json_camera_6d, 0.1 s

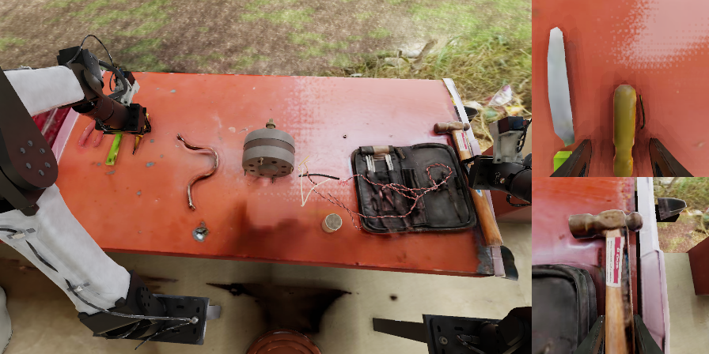R 476 -29 617, 5 -29 96, 100 3 -4, 27. L -334 -128 697, 6 11 99, 100 4 -7, 53. Camera 575, -4 -44 -90
{"right": {"position": [0.476, -0.029, 0.617], "rotation": [0.015, -0.956, -0.292, 0.999, 0.029, -0.043], "gripper": 0.027}, "left": {"position": [-0.334, -0.128, 0.697], "rotation": [0.044, -0.994, 0.105, 0.997, 0.036, -0.068], "gripper": 0.053}}

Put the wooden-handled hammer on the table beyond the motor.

{"right": {"position": [0.478, -0.026, 0.618], "rotation": [0.016, -0.959, -0.283, 0.999, 0.030, -0.044], "gripper": 0.000}, "left": {"position": [-0.334, -0.128, 0.697], "rotation": [0.044, -0.994, 0.104, 0.997, 0.037, -0.068], "gripper": 0.060}}
